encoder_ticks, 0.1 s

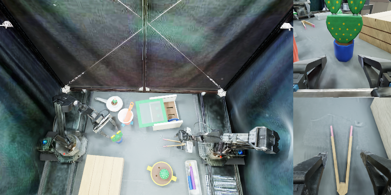R joints -19 -25 79 131 15 -145, 38 -214 46, 3 73 -68, 100 -2 2, 57. L joints 65 27 51 -74 81 169, 87 196 37, -63 -75 -20, -76 65 0, 65. Camera -210 -10 1220, 43 -1 -90, 2 -100 2
1834,1759,2947,3542,2222,397,57,2785,2351,2633,1209,2965,3970,65

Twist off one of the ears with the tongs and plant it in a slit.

1825,1781,2957,3530,2236,399,58,2783,2345,2637,1210,2969,3971,66
